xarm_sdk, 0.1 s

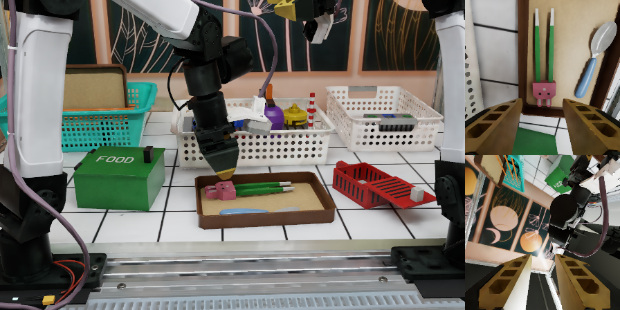R 316 -64 334, -15 94 -30, -88 -27 -40, 32. L 233 35 61, 4 -20 -98, -99 -14 -1, 54. Camera -572 51 403, 93 -4 -37, -4 -100 0
right.set_servo_cartesian([316.4, -63.9, 334.0, -126.8, 60.2, -23.8])
right.set_gripper_position(289)
left.set_servo_cartesian([233.3, 35.2, 61.1, -179.3, -11.6, -82.2])
left.set_gripper_position(495)

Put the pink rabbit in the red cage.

right.set_servo_cartesian([316.2, -63.7, 334.1, -126.8, 60.2, -23.8])
right.set_gripper_position(295)
left.set_servo_cartesian([230.0, 37.5, 38.5, -179.9, -10.1, -81.6])
left.set_gripper_position(505)
